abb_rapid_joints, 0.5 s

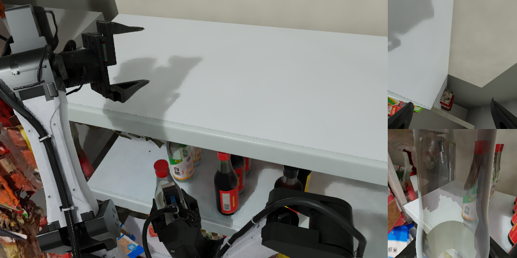R joints 80 105 43 52 56 9, 209 165 152, 91 40 -10, 40 -91 -2, 66. L joints 22 87 136 -86 64 -72, 280 176 511, 66 -70 -27, 37 0 93, 91. Camera -251 -21 867, 69 15 -71, 11 -99 -11
T_ROB_R: MoveAbsJ [80.0,105.5,43.1,52.4,56.4,9.0], vmax, fine, tool0;
T_ROB_R: g_MoveTo 66.0;
T_ROB_L: MoveAbsJ [21.6,87.4,136.4,-86.4,64.3,-71.7], vmax, fine, tool0;
T_ROB_L: g_MoveTo 91.5;

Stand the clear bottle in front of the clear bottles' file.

T_ROB_R: MoveAbsJ [79.9,104.1,45.0,53.0,57.6,10.6], vmax, fine, tool0;
T_ROB_R: g_MoveTo 25.1;
T_ROB_L: g_MoveTo 91.8;
